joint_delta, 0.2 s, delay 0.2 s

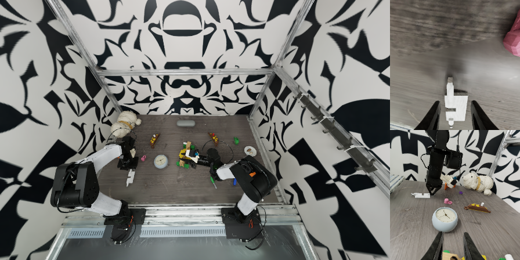R joints 32 99 29 65 -43 -16, 274 9 149, 24 97 -7, 95 -22 20, 24. L joints 2 93 55 -53 -10 -3, 249 340 40, -7 17 -98, 9 -98 -17, 37. Camera -54 -57 801, 63 -1 -78, -1 -100 1

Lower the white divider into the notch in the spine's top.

R567468450488621711501 L502482496517489518499
